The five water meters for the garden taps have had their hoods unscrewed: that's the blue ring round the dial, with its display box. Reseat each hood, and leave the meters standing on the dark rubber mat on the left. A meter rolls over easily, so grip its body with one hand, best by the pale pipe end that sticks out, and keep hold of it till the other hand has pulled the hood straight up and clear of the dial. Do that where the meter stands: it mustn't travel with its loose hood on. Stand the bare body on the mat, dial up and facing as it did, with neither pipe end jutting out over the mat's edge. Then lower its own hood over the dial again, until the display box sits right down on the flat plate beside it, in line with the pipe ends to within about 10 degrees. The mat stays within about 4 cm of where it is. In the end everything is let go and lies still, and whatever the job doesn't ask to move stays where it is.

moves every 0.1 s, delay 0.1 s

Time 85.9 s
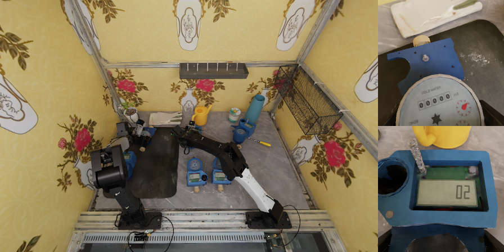C550 R501716403519571568597497476086 L427707396528570566592498462078

R499503500500500502490 L498514504
R499506500 L498510505504499502490
R499510500 L498509505504499502490
R499510500 L498507504503499501490
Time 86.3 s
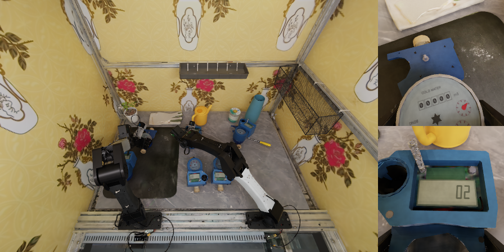C550 R501717403519571568597497476086 L427711396529570565592498462078

R498509500 L498506504
R498506501500500503514 L498505504501499501514
R498505501 L498505503501499501512
R498505500 L499505502501499501509
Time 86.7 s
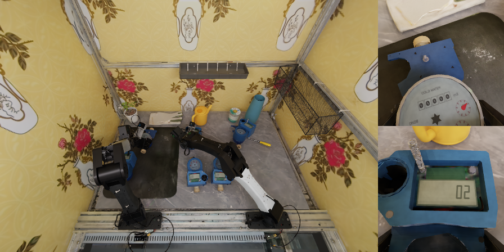C550 R501719403519571568597497476087 L427710398529567568592500461083

R499505499 L498517491493498501500
R500507499 L499526484488497500500
R500508499 L499527483487497499500
R500506498 L499524483488497500500
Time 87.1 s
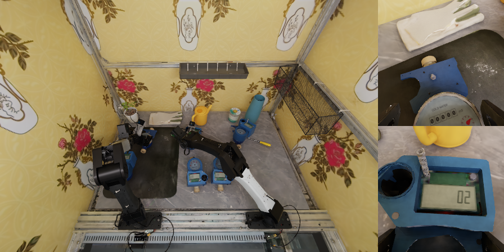C550 R500718403518570569597499476087 L427707401529562573592504460088

R499503498 L499520485489497500500
R499496497 L499514486491498499500
R499489496 L498509485492498500500
R499479495 L496500482493498500500
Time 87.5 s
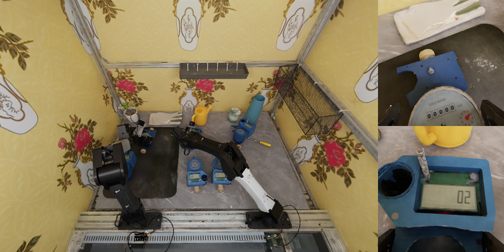C550 R500718403518570569597499476087 L427709400529565570592502461088

R499470494 L494490480495499500500
R498463492 L494480478496499500500
R498461490 L496477477496499500500
R500467487496500500500 L506477478495499500500
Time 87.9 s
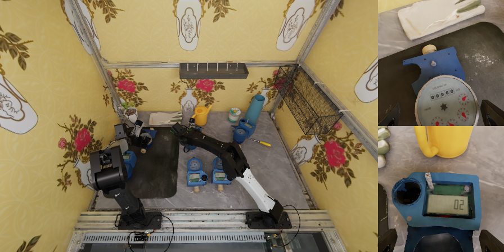C550 R500709404517570570597501476087 L425704396527566570593502463088

R503475485495499499500 L514477481494499500500
R511488482490498500500 L532478483492498500500
R516497480487496501500 L548479485491496501500
R527506475480492505500 L564489488490494501500
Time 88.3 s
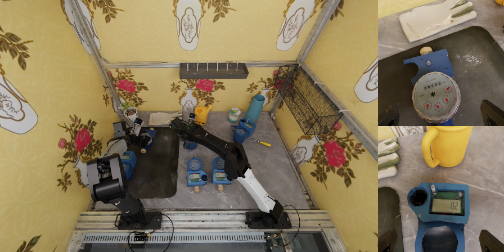C550 R500698401515571569597502477087 L430696391526568568593502463088

R536513472474489508500 L568500490490491502500
R543515471470487512490 L566516492489488502500
R542514471468485515490 L564528493489486503500
R538515466466482517485 L561535494489486503500
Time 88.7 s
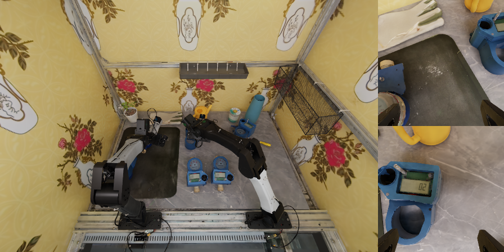C550 R515698393506585552598504482081 L457694389526572564592501461088

R535517461464480518490 L559541496490485503500
R534519456462478518494 L554536497491485503500
R536520452461478517500 L552524499495486503500
R534518451463479516500 L544512500497487503500
